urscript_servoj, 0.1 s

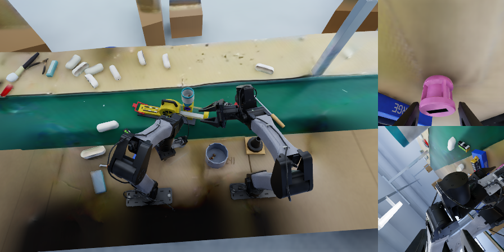R joints 10 72 52 -23 -66 85, 262 -22 240, 13 96 -26, -61 -13 -78, 41. L joints -28 88 49 -62 -9 36, 182 170 32, -10 25 -96, -91 -42 -2, 46. Camera -193 49 982, 48 -1 -88, -6 -100 -2
servoj([0.1726, 1.2512, 0.9082, -0.3949, -1.1571, 1.4897]) # right
rq_move(141) # right
servoj([-0.4917, 1.5308, 0.8531, -1.0872, -0.1606, 0.6281]) # left
rq_move(127) # left

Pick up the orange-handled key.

rq_move(145) # right
servoj([-0.4942, 1.5231, 0.8489, -1.1009, -0.1595, 0.6288]) # left
